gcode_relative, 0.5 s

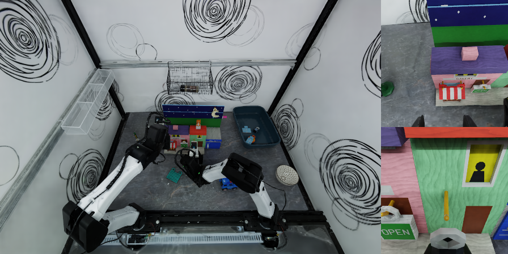R 370 31 81, 97 -5 -25, -5 -100 0, 22. L 333 193 261, 80 -3 -60, -5 -100 -2, 34. Camera -128 55 890, 64 0 -77, -1 -100 0

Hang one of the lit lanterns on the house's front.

T1 G91 G1 X7.0 Y-0.9 Z4.2 A0.2 B-0.3 C-0.1 S0.0
T2 G91 G1 X0.0 Y0.0 Z0.0 A0.0 B0.0 C0.0 S35.0
